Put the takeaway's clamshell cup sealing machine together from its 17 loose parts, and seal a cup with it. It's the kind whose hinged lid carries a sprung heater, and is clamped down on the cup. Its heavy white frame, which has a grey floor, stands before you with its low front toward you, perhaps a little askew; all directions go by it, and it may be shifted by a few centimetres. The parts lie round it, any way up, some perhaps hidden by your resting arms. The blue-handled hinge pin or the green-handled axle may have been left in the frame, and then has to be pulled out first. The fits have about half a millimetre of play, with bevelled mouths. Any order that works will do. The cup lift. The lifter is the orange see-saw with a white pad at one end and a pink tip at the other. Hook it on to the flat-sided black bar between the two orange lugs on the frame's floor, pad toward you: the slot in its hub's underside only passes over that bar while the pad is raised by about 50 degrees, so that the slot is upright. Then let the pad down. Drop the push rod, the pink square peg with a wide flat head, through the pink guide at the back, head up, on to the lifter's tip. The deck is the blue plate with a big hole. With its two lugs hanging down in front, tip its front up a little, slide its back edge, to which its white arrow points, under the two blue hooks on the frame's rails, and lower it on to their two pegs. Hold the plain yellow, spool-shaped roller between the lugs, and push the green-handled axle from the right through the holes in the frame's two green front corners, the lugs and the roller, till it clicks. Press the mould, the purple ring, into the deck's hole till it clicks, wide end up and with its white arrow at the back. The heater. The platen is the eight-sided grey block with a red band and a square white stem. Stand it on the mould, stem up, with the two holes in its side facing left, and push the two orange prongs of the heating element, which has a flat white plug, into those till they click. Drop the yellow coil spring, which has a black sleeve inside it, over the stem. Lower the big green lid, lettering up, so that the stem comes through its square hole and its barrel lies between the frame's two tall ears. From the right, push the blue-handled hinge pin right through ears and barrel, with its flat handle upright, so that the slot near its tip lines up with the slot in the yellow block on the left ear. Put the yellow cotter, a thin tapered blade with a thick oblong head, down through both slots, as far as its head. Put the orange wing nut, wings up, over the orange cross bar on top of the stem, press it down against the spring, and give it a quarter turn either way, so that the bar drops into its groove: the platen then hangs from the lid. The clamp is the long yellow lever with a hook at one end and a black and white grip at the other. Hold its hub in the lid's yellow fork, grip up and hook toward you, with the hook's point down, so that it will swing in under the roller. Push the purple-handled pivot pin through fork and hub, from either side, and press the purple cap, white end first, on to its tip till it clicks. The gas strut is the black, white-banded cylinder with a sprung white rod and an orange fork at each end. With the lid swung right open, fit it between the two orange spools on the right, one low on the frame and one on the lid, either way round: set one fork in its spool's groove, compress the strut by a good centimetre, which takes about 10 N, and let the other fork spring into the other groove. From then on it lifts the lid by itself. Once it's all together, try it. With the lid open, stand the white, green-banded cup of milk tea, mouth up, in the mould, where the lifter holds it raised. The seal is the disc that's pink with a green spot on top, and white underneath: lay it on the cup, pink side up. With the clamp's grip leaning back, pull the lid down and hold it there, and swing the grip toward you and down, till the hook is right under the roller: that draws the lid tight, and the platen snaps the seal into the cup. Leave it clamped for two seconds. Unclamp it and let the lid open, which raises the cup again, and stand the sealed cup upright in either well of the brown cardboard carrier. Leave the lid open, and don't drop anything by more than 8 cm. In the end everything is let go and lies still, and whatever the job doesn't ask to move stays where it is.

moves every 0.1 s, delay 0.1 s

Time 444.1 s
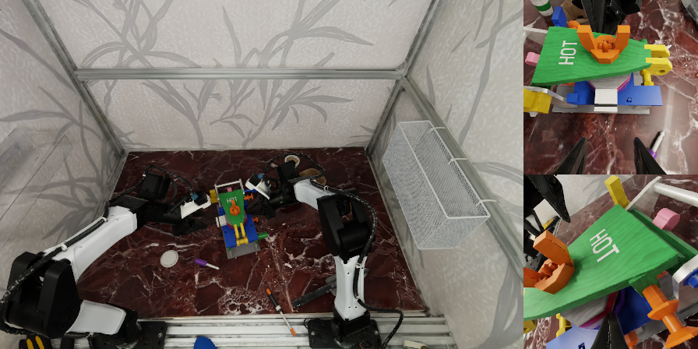C551 R485698369412545487510545589000 L454687354568570523531501405043

R479499482500493504500
R479499482500493504500
R479499482500493504500
R479499482500493504500
R487497485500494503500
R495496489500495503500
R503495492500496502500
R511493495499497502500
R510494495498498502500
R513493499
